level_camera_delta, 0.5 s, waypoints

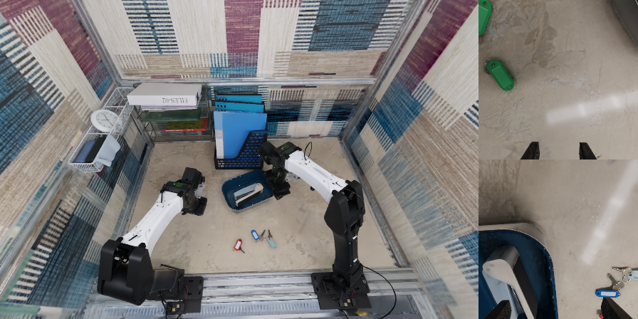R 145 760 432, 0 100 -1, 35 0 -94, 75. L -178 782 360, 6 97 23, 97 0 -22, 35. Camera 892, -1 78 62, 100 1 0

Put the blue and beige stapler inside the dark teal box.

R500497499501499500501 L500500500500500500501
